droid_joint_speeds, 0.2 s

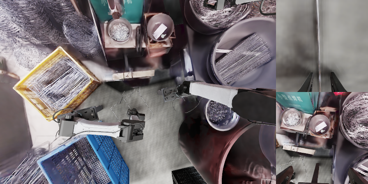R joints -12 77 98 -85 -5 -12, 273 -354 713, 46 -1 -89, 0 -100 2, 95. L joints -113 185 90 4 0 48, -121 17 13, 1 2 -100, -33 94 1, 32. Camera 59 -12 974, 0 -8 -100, -25 -97 8

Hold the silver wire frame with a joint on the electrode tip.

[0.00, 0.00, 0.00, 0.00, 0.00, 0.00, 0.00, -0.02, -0.02, -0.01, -0.08, -0.01, 0.02, 0.72]
